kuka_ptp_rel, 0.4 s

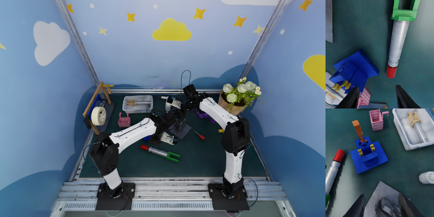R joints 26 115 105 -50 -34 -44, 400 -8 192, 13 69 -72, 98 -19 0, 46. L joints -48 98 82 -69 -12 58, 246 87 135, 22 8 -97, -94 27 -19, 55. Camera -142 54 870, 65 0 -76, 0 -100 0

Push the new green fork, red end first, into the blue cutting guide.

R: PTP_REL {A1 0.00, A2 0.00, A3 0.00, A4 0.10, A5 0.00, A6 0.00}
R: GRIP(46.7)
L: PTP_REL {A1 -5.98, A2 5.84, A3 3.96, A4 -3.04, A5 1.47, A6 -3.84}
L: GRIP(56.5)
